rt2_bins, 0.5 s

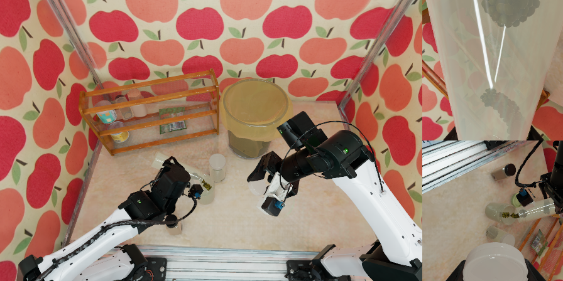R 169 -76 331, 1 57 -82, 42 74 52, 54. L 277 192 226, 88 12 -45, -45 51 -73, 54. Camera -97 33 919, 57 3 -82, 2 -100 -2

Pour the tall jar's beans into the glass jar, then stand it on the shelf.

0 128 128 128 128 128 128 156 136 117 134 153 134 111 156
